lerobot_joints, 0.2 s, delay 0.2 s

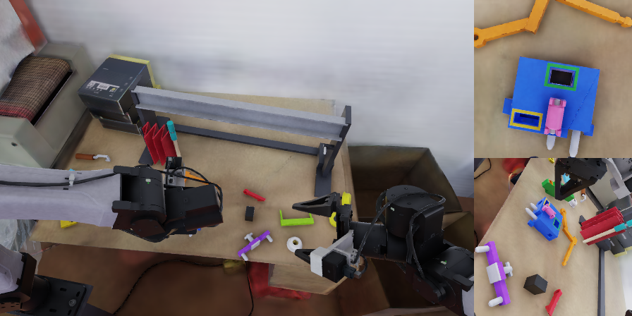R joints 36 65 25 11 -42 -74, 178 -122 145, 12 93 -35, 63 20 75, 92. L joints -68 98 71 -57 -26 -76, 193 131 88, 44 10 -89, 17 -99 -2, 18. Camera -49 -39 673, 57 10 -81, 17 -99 0
{"right_j1.pos": 36.0, "right_j2.pos": 64.5, "right_j3.pos": 24.8, "right_j4.pos": 11.0, "right_j5.pos": -41.9, "right_j6.pos": -74.4, "right_grip.pos": 100, "left_j1.pos": -67.9, "left_j2.pos": 97.9, "left_j3.pos": 70.6, "left_j4.pos": -57.3, "left_j5.pos": -25.9, "left_j6.pos": -76.3, "left_grip.pos": 20}

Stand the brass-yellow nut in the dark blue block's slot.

{"right_j1.pos": 36.0, "right_j2.pos": 64.5, "right_j3.pos": 24.8, "right_j4.pos": 11.0, "right_j5.pos": -41.9, "right_j6.pos": -74.4, "right_grip.pos": 100, "left_j1.pos": -58.3, "left_j2.pos": 87.4, "left_j3.pos": 65.0, "left_j4.pos": -67.6, "left_j5.pos": -13.0, "left_j6.pos": -102.1, "left_grip.pos": 44}
